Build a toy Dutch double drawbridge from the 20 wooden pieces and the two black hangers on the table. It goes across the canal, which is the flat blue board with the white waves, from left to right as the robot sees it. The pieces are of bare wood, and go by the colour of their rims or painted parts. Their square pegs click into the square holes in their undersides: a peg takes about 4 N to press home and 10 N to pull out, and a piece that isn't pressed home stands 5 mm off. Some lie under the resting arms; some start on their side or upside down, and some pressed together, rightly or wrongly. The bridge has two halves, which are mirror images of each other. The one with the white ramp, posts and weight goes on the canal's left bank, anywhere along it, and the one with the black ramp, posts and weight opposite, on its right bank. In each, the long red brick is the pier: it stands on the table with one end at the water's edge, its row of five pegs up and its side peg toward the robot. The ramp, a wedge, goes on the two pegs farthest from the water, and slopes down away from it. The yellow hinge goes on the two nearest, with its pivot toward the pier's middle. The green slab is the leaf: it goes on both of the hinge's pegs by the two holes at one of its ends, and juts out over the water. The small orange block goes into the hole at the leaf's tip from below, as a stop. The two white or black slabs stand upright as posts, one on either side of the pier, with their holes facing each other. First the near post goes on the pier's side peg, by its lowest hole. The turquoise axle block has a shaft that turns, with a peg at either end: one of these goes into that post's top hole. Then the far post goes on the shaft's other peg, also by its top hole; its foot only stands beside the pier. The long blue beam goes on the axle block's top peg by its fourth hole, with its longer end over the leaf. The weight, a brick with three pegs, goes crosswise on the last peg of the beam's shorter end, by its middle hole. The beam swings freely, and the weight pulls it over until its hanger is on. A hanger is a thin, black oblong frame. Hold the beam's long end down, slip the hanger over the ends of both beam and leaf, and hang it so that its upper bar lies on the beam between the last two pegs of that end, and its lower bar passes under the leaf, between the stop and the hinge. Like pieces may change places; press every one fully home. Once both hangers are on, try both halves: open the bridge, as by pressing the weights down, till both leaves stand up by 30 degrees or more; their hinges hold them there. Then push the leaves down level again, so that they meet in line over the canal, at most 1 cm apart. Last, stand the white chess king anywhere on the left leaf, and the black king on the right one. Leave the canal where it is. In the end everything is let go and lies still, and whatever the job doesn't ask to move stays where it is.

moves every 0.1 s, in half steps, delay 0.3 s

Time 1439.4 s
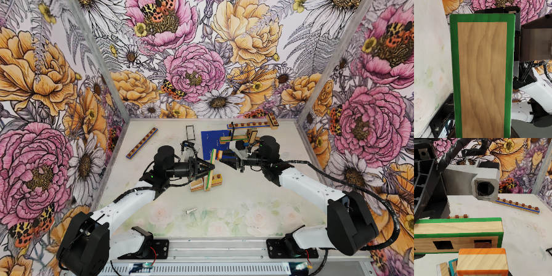C550 R517657354403516518516488598031 L510656340599513511514402485031

R499494501 L493498507
R499494501 L493498507
R500494500 L493498507
R500494500 L493498507
R499494501 L493498507
R499494501 L496498504
R500494503 L496498504
R500496503 L497498506
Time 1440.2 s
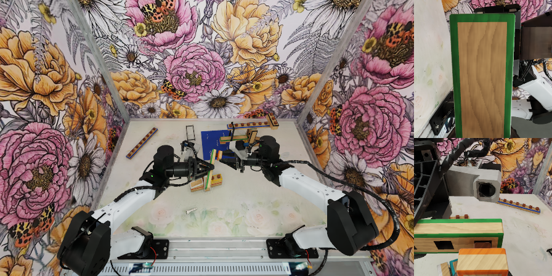C550 R517657353403516518516488598031 L509656340599513510514402485031

R500496503 L497500506
R500496503 L497500506
R500496503 L497498506
R500496503 L497500506
R500496503 L497500506
R500496503 L497498506
R500496503 L497500506
R500496503 L497500506
R500496503 L497500506
R500496503 L497498506
R500496503 L497500506
R501496501 L499500504
R501496501 L499500504
R501496501 L497502506499496501490
